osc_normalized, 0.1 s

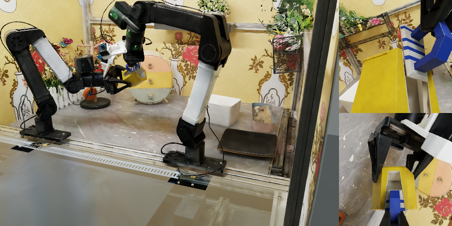R 126 -19 302, 53 42 -74, 61 42 67, 11. L 181 17 227, 17 -98 8, -92 -19 -33, 68. Camera -887 -568 528, 87 34 -34, 37 -93 0

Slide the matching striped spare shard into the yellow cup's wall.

[0.004, 0.006, -0.008, -0.001, 0.003, -0.003, 0.99, 0.000, 0.000, 0.000, 0.000, 0.000, 0.000, -0.22]
